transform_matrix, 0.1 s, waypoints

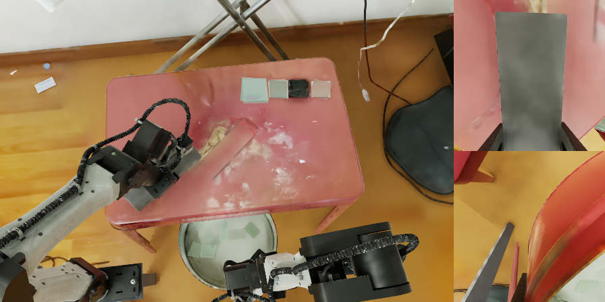R -16 -96 -95, -1 -2 -100, 74 67 -3, 4. L 238 130 67, 21 -15 -97, -79 -61 -7, 52. Camera 3 -9 856, 33 -3 -94, -11 -99 -1
right matrix: -0.675 0.738 -0.015 -0.016 0.738 0.675 -0.022 -0.096 -0.006 -0.026 -1.000 -0.095; gripper: 0.004
left matrix: 0.575 -0.791 0.209 0.238 -0.779 -0.607 -0.155 0.130 0.249 -0.073 -0.966 0.067; gripper: 0.052

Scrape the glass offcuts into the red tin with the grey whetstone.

right matrix: -0.672 0.741 -0.006 -0.016 0.741 0.672 -0.013 -0.096 -0.006 -0.013 -1.000 -0.095; gripper: 0.000
left matrix: 0.681 -0.704 0.202 0.250 -0.689 -0.709 -0.150 0.149 0.249 -0.037 -0.968 0.078; gripper: 0.011
